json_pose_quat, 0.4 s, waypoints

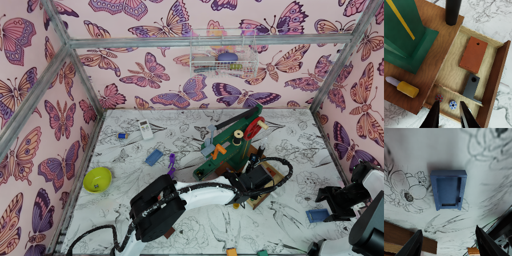R 172 -387 69, -1 26 -97, -100 -7 0, 64. L 275 -132 88, 55 -33 -77, -44 -89 7, 26. Camera -108 70 880, 64 1 -77, 0 -100 -2
{"right": {"position": [0.172, -0.387, 0.069], "rotation": [0.089, -0.725, 0.676, 0.093], "gripper": 0.064}, "left": {"position": [0.275, -0.132, 0.088], "rotation": [0.108, 0.918, -0.203, 0.322], "gripper": 0.026}}

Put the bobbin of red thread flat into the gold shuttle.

{"right": {"position": [0.173, -0.387, 0.069], "rotation": [0.087, -0.726, 0.676, 0.093], "gripper": 0.065}, "left": {"position": [0.281, -0.120, 0.068], "rotation": [0.044, 0.950, -0.177, 0.255], "gripper": 0.025}}
